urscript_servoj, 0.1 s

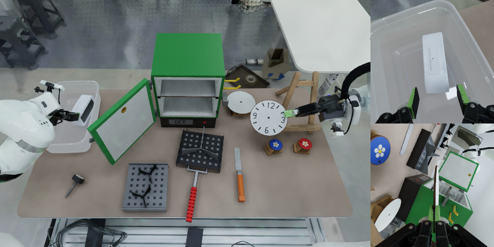R joints -22 12 0 -117 61 79 111, 500 -355 182, -9 97 -24, -43 18 89, 4. L joints -34 -12 40 -149 -38 175 56, 558 477 102, 61 -12 -79, -22 -98 -2, 65. Camera 1 -1 867, 56 1 -83, 1 -100 -1
servoj([-0.3872, 0.2160, 0.0027, -2.0479, 1.0719, 1.3862, 1.9349]) # right
rq_move(244) # right
servoj([-0.5933, -0.2165, 0.6960, -2.5929, -0.6645, 3.0622, 0.9843]) # left
rq_move(63) # left

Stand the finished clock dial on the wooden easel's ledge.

servoj([-0.4026, 0.2632, -0.0108, -1.9658, 1.0421, 1.3439, 1.8662]) # right
rq_move(255) # right
